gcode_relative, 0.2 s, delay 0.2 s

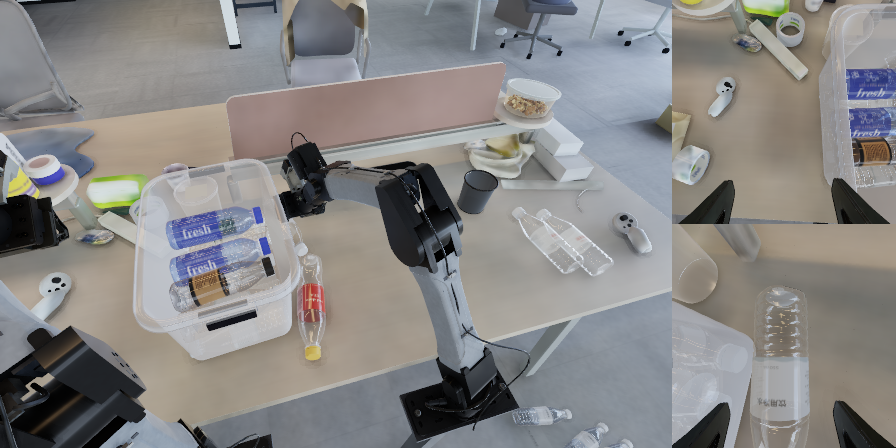R 514 0 84, 48 38 -79, 30 -92 -26, 75. L 305 387 339, 54 3 -84, 6 -100 1, 70. Camera -115 45 719, 65 -18 -74, -26 -97 0

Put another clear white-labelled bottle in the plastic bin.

T1 G91 G1 X-1.1 Y4.1 Z-16.7 A0.0 B0.0 C0.0 S72.5
